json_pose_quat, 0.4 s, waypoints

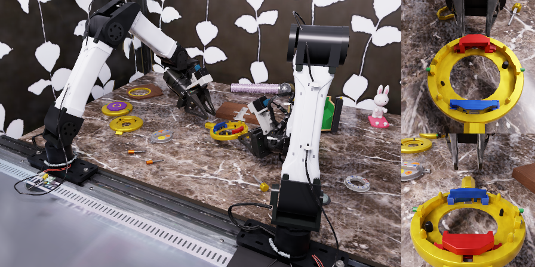R 299 -90 51, 33 90 -28, 94 -34 2, 35. L 350 56 69, -24 -86 -44, -95 29 -5, 28. Camera -500 -400 527, 76 44 -48, 49 -87 -1
{"right": {"position": [0.299, -0.090, 0.051], "rotation": [0.339, -0.652, -0.465, -0.495], "gripper": 0.035}, "left": {"position": [0.350, 0.056, 0.069], "rotation": [0.412, 0.495, -0.691, 0.329], "gripper": 0.028}}

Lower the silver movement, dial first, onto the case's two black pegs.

{"right": {"position": [0.299, -0.089, 0.037], "rotation": [0.340, -0.658, -0.460, -0.489], "gripper": 0.020}, "left": {"position": [0.338, 0.078, 0.063], "rotation": [0.337, 0.639, -0.635, 0.274]}}
